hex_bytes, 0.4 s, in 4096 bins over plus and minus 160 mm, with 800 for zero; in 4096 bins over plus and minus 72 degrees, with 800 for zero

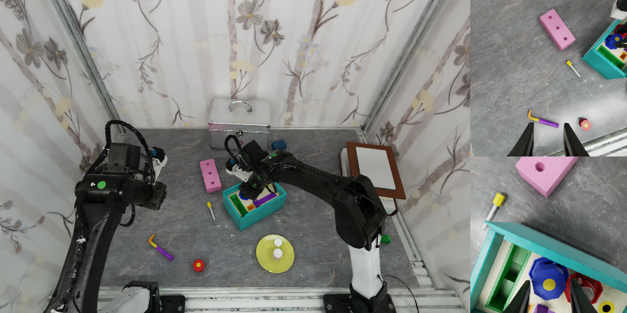R 45 785 479, -28 94 21, 57 -1 82, 42. L -211 618 368, 17 86 49, 95 -1 -32, 31. Camera 881, 0 78 63, 100 0 0

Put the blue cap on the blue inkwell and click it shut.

8087FF7FB803802805918800800800800800800B00
